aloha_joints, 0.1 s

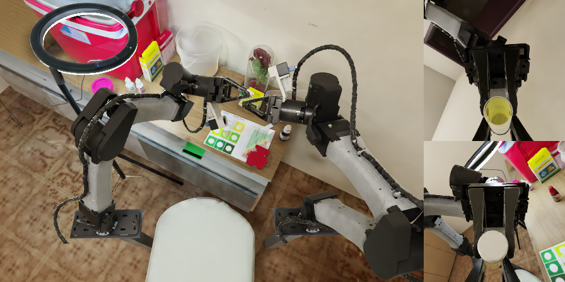R joints 12 58 39 0 -57 30, 252 -112 261, 32 93 -18, 61 -35 -71, 19. L joints -38 118 72 75 70 108, 274 -108 277, -35 -92 16, 63 -36 -69, 22. Camera -147 -20 827, 46 1 -89, -1 -100 -1
[-0.664, 2.065, 1.263, 1.304, 1.227, 1.892, 0.24, 0.206, 1.015, 0.673, 0.003, -1.003, 0.520, 0.21]

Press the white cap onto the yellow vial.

[-0.665, 2.073, 1.283, 1.280, 1.235, 1.901, 0.15, 0.209, 1.008, 0.670, 0.009, -0.977, 0.528, 0.06]
